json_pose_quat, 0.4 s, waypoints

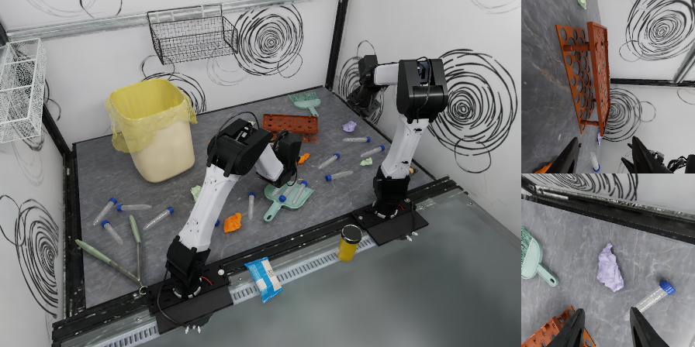R 365 -451 113, 45 -26 -86, -87 -32 -37, 40. L 352 -154 83, 86 -48 -18, 13 -15 98, 46. Camera -439 297 792, 66 -29 -69, -40 -92 0
{"right": {"position": [0.365, -0.451, 0.113], "rotation": [0.035, -0.767, 0.583, -0.267], "gripper": 0.040}, "left": {"position": [0.352, -0.154, 0.083], "rotation": [0.540, 0.676, 0.369, 0.341], "gripper": 0.046}}

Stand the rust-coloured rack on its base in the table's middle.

{"right": {"position": [0.355, -0.463, 0.116], "rotation": [0.063, -0.716, 0.680, -0.144]}, "left": {"position": [0.417, -0.197, 0.060], "rotation": [0.546, 0.669, 0.392, 0.317]}}
